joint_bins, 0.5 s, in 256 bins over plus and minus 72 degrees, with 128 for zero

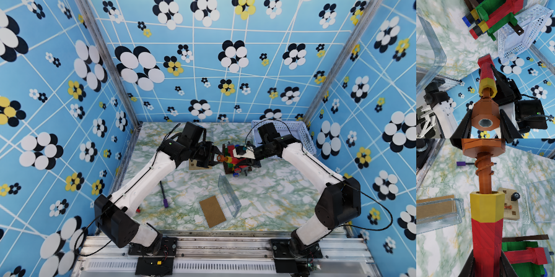R joints 21 94 81 -53 -44 -72, 308 -64 211, 3 75 -66, 97 13 19, 26. L joints -33 83 83 -46 31 -113, 279 24 282, 22 -74 -63, 86 -16 49, 28. Camera -124 65 896, 64 1 -77, 1 -100 0

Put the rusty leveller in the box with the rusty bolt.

128 128 128 128 128 128 0 128 128 129 127 128 128 0
